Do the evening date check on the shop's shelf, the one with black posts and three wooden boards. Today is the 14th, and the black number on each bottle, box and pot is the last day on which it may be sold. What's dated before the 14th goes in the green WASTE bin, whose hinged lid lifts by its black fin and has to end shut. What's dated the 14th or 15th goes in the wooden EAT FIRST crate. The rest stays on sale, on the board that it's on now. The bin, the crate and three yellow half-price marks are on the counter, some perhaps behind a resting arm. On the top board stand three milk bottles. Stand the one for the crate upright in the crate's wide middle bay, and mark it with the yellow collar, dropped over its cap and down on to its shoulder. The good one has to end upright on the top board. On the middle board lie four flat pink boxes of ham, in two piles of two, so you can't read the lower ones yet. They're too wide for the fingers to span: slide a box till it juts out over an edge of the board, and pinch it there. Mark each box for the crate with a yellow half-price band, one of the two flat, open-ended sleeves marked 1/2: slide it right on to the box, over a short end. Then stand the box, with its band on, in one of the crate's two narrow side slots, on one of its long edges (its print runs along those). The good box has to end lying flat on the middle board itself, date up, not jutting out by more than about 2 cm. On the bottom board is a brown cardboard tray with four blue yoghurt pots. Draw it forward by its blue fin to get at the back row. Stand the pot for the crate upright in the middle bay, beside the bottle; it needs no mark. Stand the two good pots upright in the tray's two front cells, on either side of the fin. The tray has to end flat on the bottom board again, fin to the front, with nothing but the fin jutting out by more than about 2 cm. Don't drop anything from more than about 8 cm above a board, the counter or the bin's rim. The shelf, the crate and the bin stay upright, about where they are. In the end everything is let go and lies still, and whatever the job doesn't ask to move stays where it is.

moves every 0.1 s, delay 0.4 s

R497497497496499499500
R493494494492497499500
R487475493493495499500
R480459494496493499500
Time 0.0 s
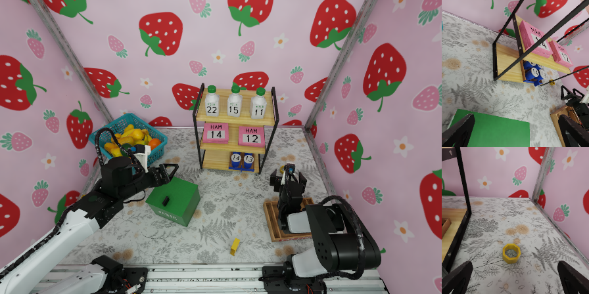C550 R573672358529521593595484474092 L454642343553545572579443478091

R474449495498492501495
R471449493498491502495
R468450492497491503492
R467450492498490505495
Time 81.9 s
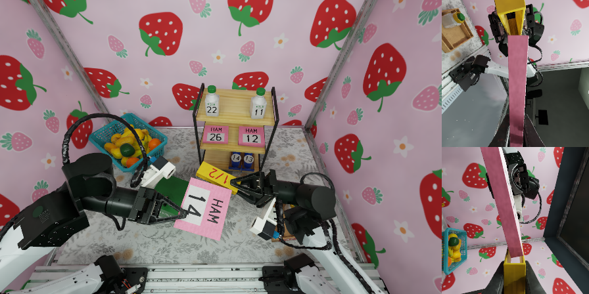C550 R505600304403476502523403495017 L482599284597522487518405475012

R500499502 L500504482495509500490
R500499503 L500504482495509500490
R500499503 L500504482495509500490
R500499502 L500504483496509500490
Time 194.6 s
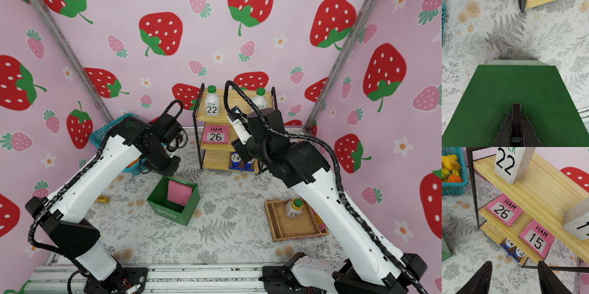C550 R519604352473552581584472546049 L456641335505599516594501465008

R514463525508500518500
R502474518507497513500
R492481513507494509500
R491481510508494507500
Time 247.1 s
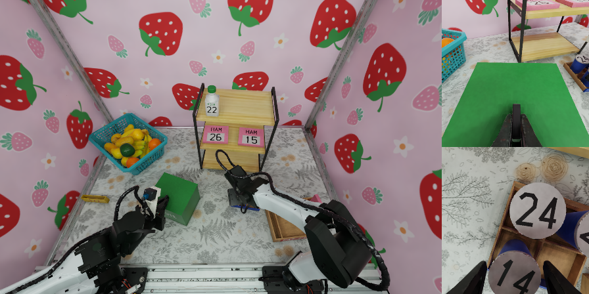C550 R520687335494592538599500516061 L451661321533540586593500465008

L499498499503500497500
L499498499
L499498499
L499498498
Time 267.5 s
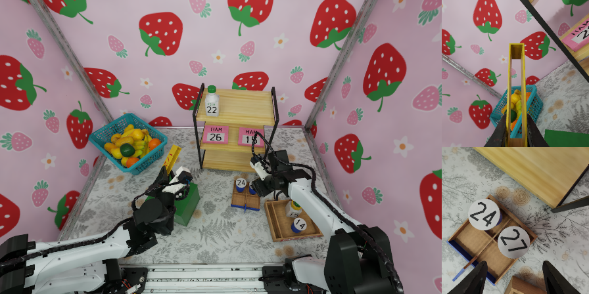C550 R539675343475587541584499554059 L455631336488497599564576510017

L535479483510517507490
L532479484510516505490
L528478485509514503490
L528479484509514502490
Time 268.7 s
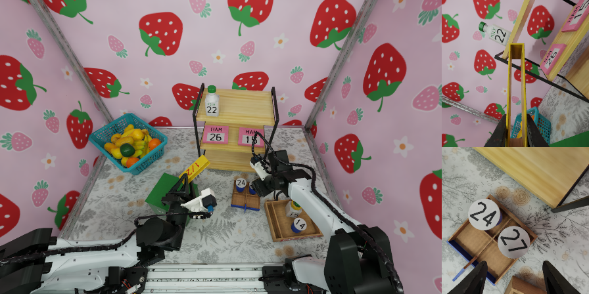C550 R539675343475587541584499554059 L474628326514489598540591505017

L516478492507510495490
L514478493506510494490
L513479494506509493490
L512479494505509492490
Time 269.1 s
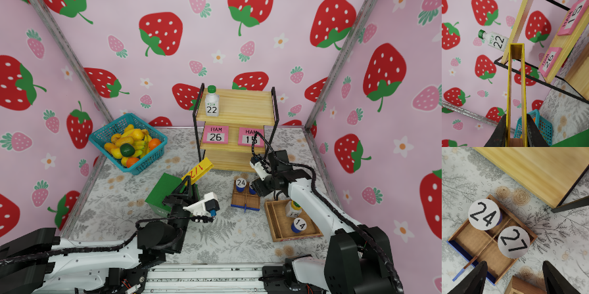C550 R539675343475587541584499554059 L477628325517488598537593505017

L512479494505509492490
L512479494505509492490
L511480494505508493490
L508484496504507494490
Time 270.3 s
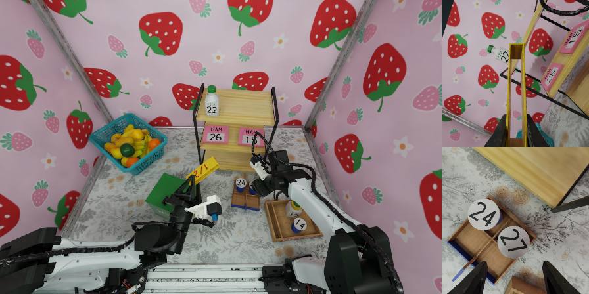C550 R539675343475587541584499554059 L481623323525482595543590506017

L499501501
L499502501
L499502501
L499502501
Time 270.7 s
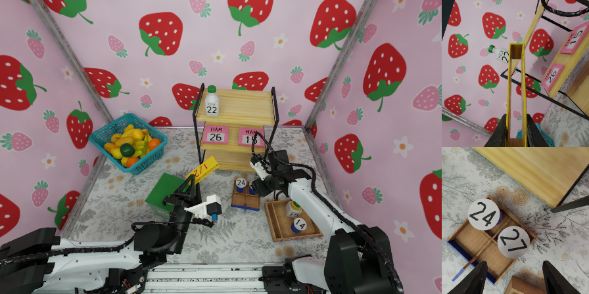C550 R539675343475587541584499554059 L481623323525481595543590506017

L499502501
hold
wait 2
R498505506501501501500
R495511512503501502500
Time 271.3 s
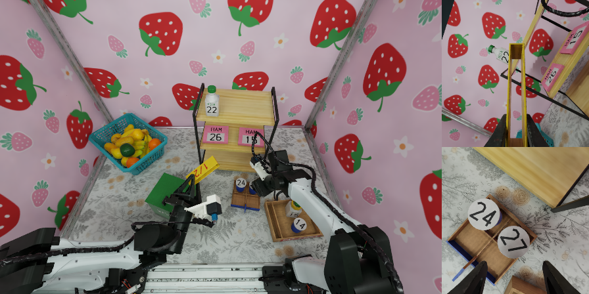C550 R539675343475588541584499554059 L481623323525482595543590506017

R493517513503501502500
R493516513503501501500
R494508513504501501500
R496504513504501501500
R497504512504501502500
R497506510503501501500
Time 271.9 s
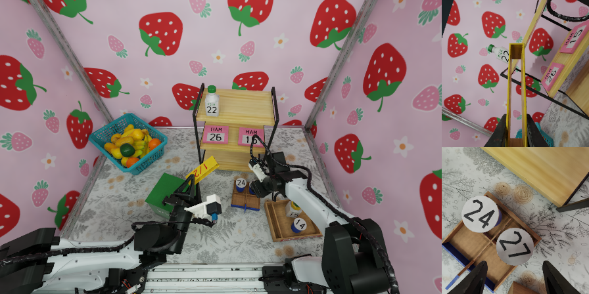C550 R538681343475589539584500554059 L480623323524482595543590506017

R497505508
R497504508502501501500
R498504508503501501500
R498505508
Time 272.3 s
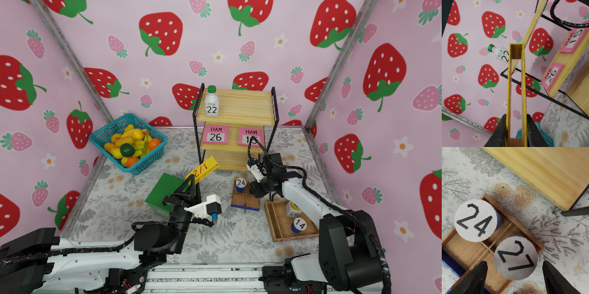C550 R537684345475588539584500554059 L480623323524482595543590506017

R498505507
R498501508502501501500
R498499508502501501500
R499497507503501502500
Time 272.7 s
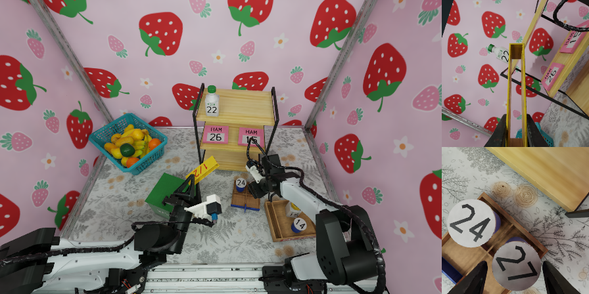C550 R537686345475589539584500554059 L480623323524482595543590506017

R499495508503501502500
R499494508503501502500
R499495507503501502500
R499495507503501502500
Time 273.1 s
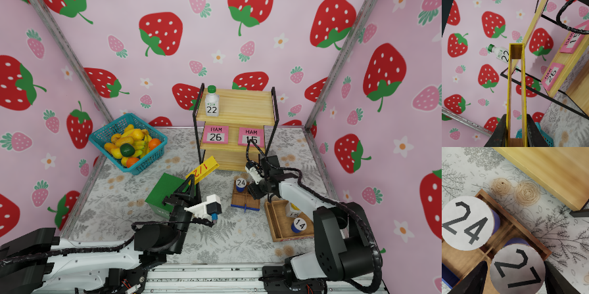C550 R537688345475589538584500554059 L480623323524482595543590506017

R499495506502501501500
R499496504
R499497503
R499497503
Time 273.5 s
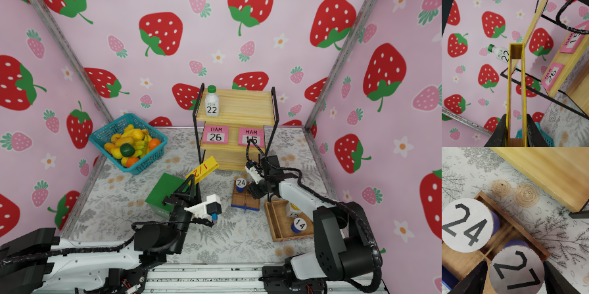C550 R537687346475588539584500554059 L480623323524482595543590506017

R499497502
R499498502
hold
hold
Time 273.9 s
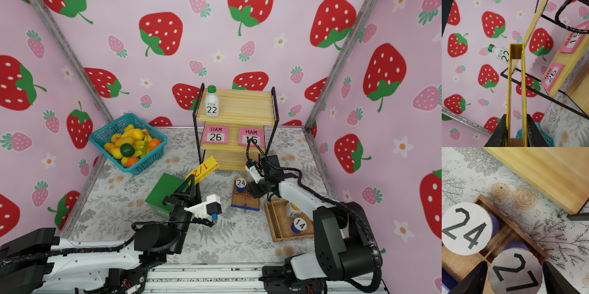C550 R536687347474588540584500554059 L480623323524482595543590506017

hold
hold
hold
hold
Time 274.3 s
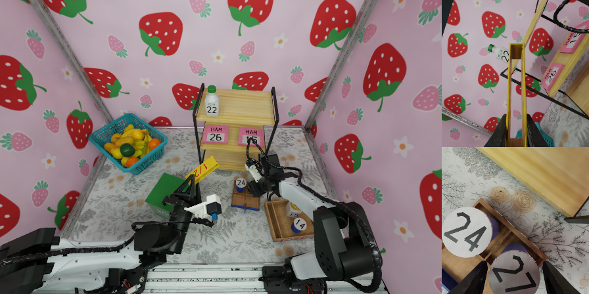C550 R536686348474587541584500554059 L480623323524482595543590506017

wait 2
R500501499500500500460
R500501499500500500460
R500501499500500500460
R500501499500500500460
R500501499500500500460
hold
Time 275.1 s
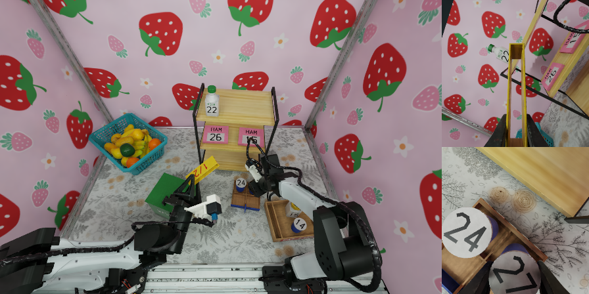C550 R536686348474588541584500554046 L480623323524482595543590506017

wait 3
R501494495498500500490
R502488491496500499490
R502475490495500499490
R502463490496500499490
R501452493499499500490
R501449492500498500490
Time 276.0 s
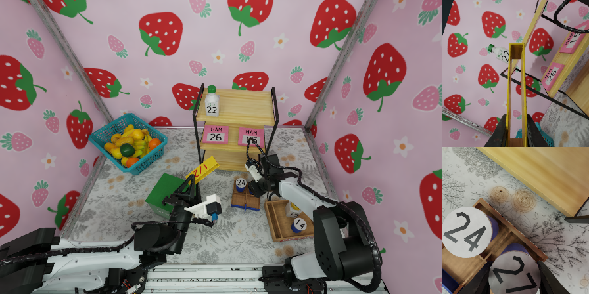C550 R536686347474588540584500554046 L480623323524482595543590506017

R500459481500493500490
R500470472501488500490
R496491465501487500490
R493505466501488500490
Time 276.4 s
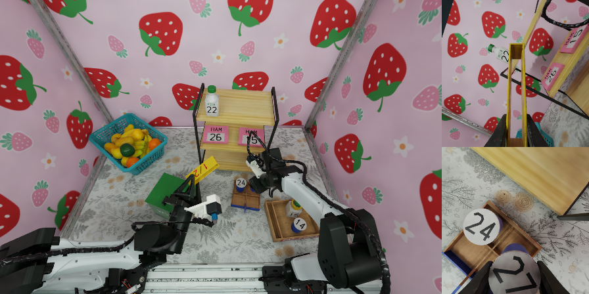C550 R536674347475588539584501553046 L480623323524482595543590506017

R492517469499490500490
R492513479500492500490
R493508490502494500490
R495505496504496500490
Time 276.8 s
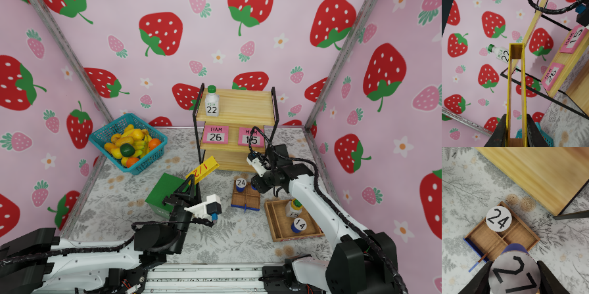C550 R536668340471587539580500560046 L480623323524482595543590506017

R496506498503496500490
R497507498503497500490
R497505499503497500490
R497506498503497500490
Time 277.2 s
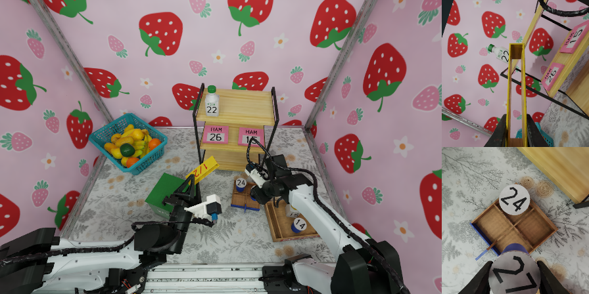C550 R535674334470589535577502563046 L480623323524482595543590506017

R497506498502497500490
R498505498502497500490
R498502499502497500490
R498501499502497500490
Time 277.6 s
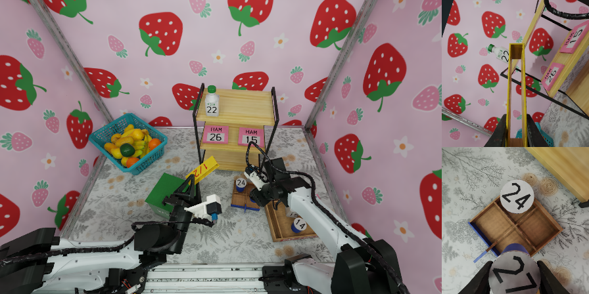C550 R534677333469588535577501564046 L480623323524482595543590506017

R498500499502497500490
R498500498502497500490
R498500498501497500490
R498499498501497500490
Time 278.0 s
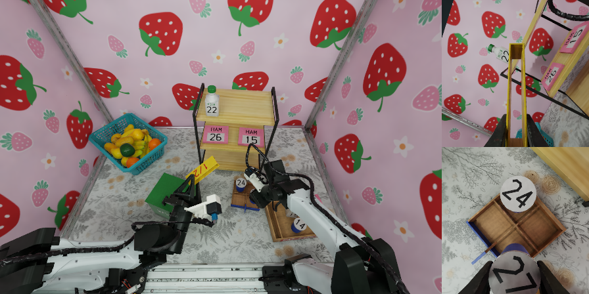C550 R534678333469588535577501564046 L480623323524482595543590506017

R498498499
R498498499
R498499499
hold
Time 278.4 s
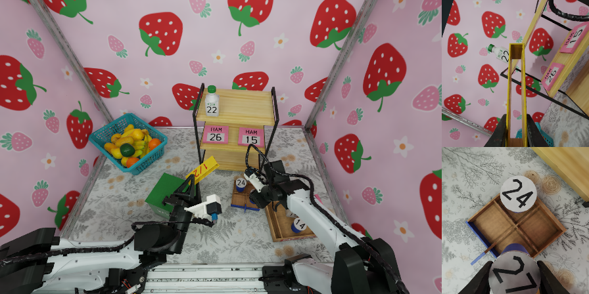C550 R534679333469588535576501565046 L480623323524482595543590506017

hold
hold
hold
R500506502502500501490
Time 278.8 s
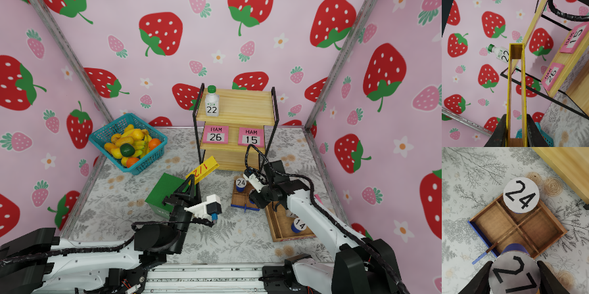C550 R534678333468588535575500566046 L480623323524482595543590506017

R499511504503500502490
R499510504503500502490
R500508505
R500507506502501501490
R501509503
R502510502
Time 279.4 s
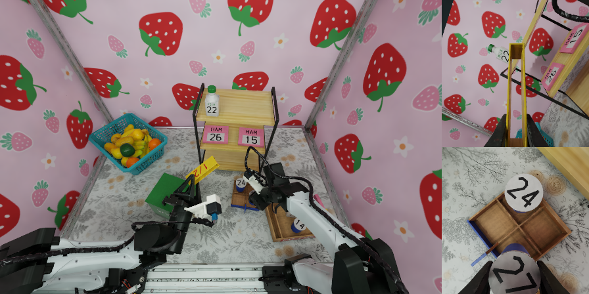C550 R534681332467587536574501567046 L480623323524482595543590506017

R502511501498501499490
R502512501
R502512501
R503510501
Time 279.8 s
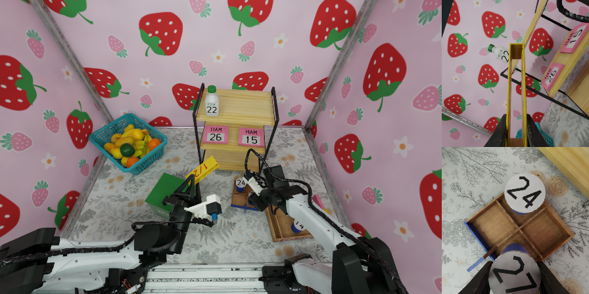C550 R533683332466586538574500567046 L480623323524482595543590506017

R502507501
R502505502
R502505501
R503505501
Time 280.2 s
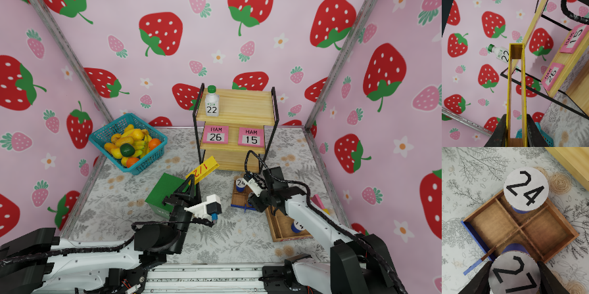C550 R533685332466586537574500567046 L480623323524482595543590506017

R503505500
R503504500
R502503500
R501502501
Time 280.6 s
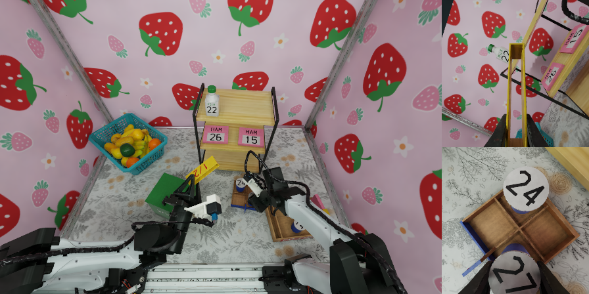C550 R533685332466586538574500567046 L480623323524482595543590506017

hold
hold
hold
hold
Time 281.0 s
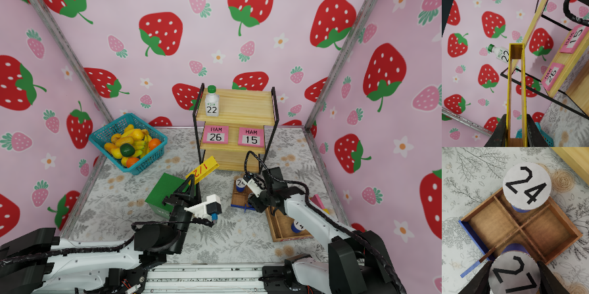C550 R533686332467587536574501567046 L480623323524482595543590506017

R501500500500501500515
R501500500500501500515
R501500500500501500514
hold
hold
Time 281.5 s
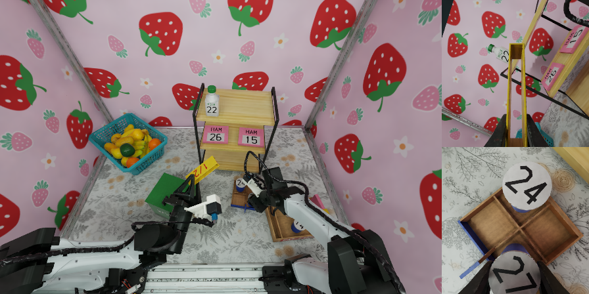C550 R533686332467587536574501567046 L480623323524482595543590506017

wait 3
R504491490497500499500
R508482481493499499500
R509467481494499498500
R508454487497499499500
R497456503500498499500
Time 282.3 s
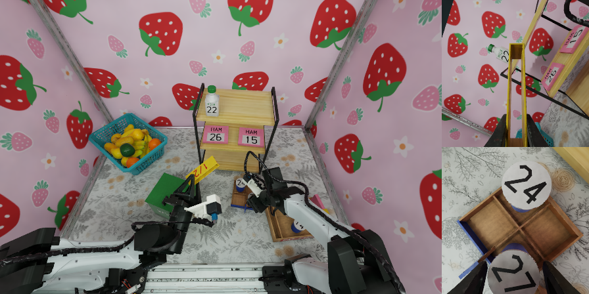C550 R533687332467587536574501567059 L480623323524482595543590506017

R490467514501499498500
R487479517
R483488521499499498500
R483492524500500499500
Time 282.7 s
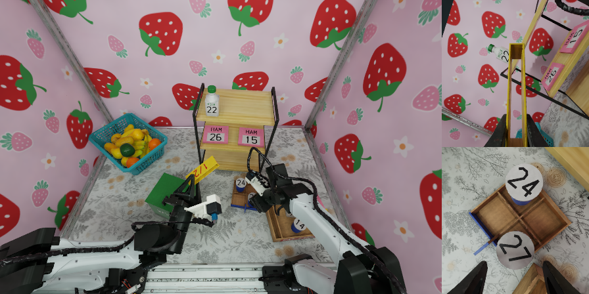C550 R536675330468588536575501566059 L480623323524482595543590506017

R483492525
R484491524501501501500
R488490518502501502500
R489495514502500502500
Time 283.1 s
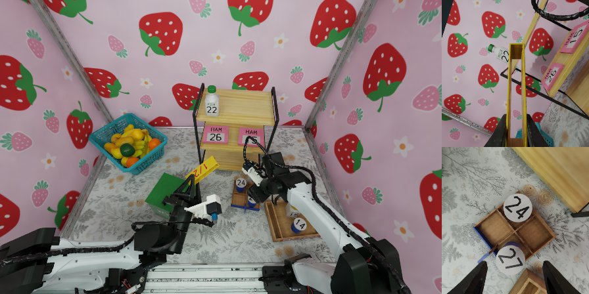C550 R532671336469588536574499567059 L480623323524482595543590506017

R490500510
R490502510
R490502510
R491501510
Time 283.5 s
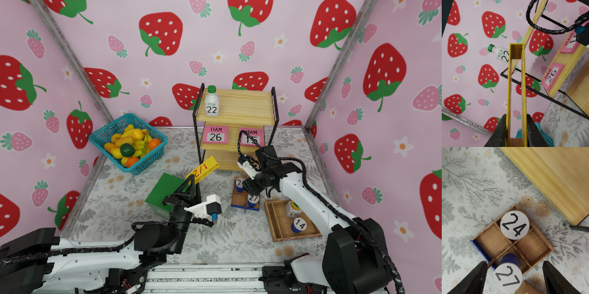C550 R529671342470589535575499566059 L480623323524482595543590506017

R490502509
R491503508
R491502507
R493501505
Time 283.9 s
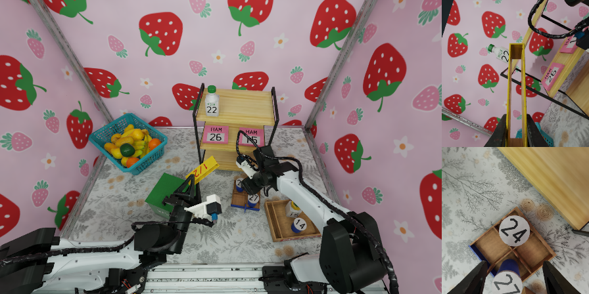C550 R527673344470589535575500566059 L480623323524482595543590506017

R494499504
R495499503
R496499502
R496499502
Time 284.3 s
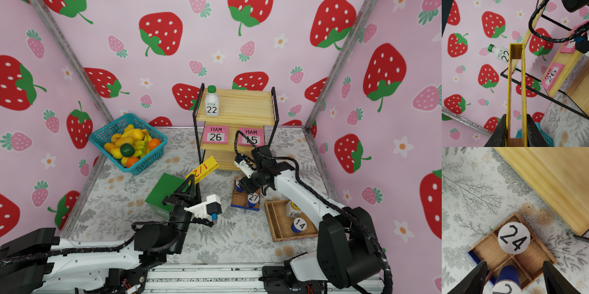C550 R526675345469588535575500566059 L480623323524482595543590506017

R496499501
R496499501
R497498502
R499498502
R499497502
